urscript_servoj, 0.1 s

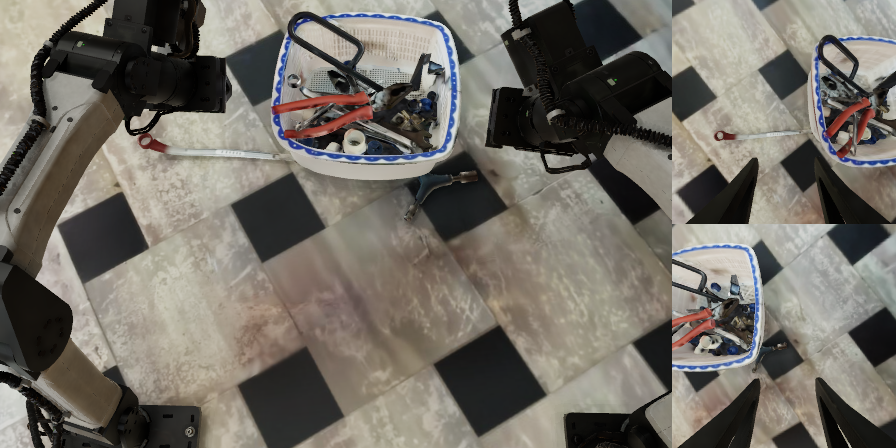R joints 28 100 94 -61 8 33, 372 -177 202, 41 7 -91, -9 -99 -11, 57. L joints -15 105 98 -54 1 -10, 438 233 202, 47 -14 -87, -11 -99 10, 56. Camera -10 3 884, 35 7 -94, 2 -100 -6
servoj([0.4928, 1.7410, 1.6437, -1.0634, 0.1319, 0.5750]) # right
rq_move(102) # right
servoj([-0.2588, 1.8249, 1.7083, -0.9498, 0.0113, -0.1775]) # left
rq_move(103) # left

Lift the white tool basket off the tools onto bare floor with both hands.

servoj([0.5220, 1.8346, 1.7061, -0.9803, 0.1560, 0.6456]) # right
rq_move(121) # right
servoj([-0.3033, 1.9638, 1.8303, -0.8872, -0.0052, -0.2279]) # left
rq_move(122) # left
